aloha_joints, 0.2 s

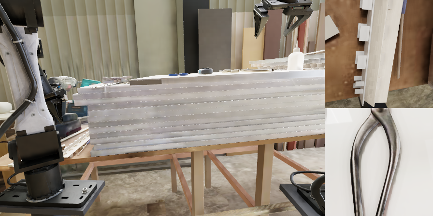R joints 12 75 104 -81 5 6, 280 -260 355, 62 6 -78, 9 -100 0, 82. L joints 40 82 63 -73 17 28, 203 419 121, 15 -24 -96, 19 -95 26, 13. Camera -305 11 253, 97 12 -20, 11 -99 -5
[0.698, 1.438, 1.103, -1.281, 0.289, 0.495, 0.14, 0.214, 1.309, 1.816, -1.422, 0.085, 0.101, 0.89]

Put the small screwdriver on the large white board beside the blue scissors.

[0.698, 1.438, 1.103, -1.281, 0.289, 0.495, 0.15, 0.194, 1.301, 1.798, -1.416, 0.038, 0.054, 0.90]
